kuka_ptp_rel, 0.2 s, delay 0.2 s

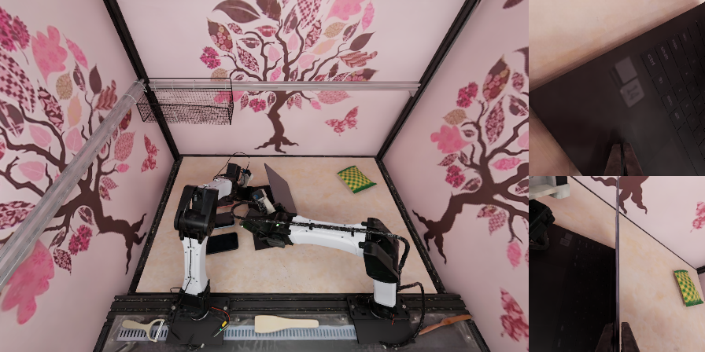R joints 66 113 90 -42 59 23, 308 39 178, 87 -15 -47, 16 -81 56, 5. L joints -10 121 80 -24 27 -2, 451 140 24, 28 -51 -82, -33 -85 41, 0. Camera -124 90 870, 64 -1 -77, -1 -100 0

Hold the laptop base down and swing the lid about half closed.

R: PTP_REL {A1 0.31, A2 1.77, A3 1.57, A4 -1.07, A5 1.10, A6 0.02}
R: GRIP(0.0)
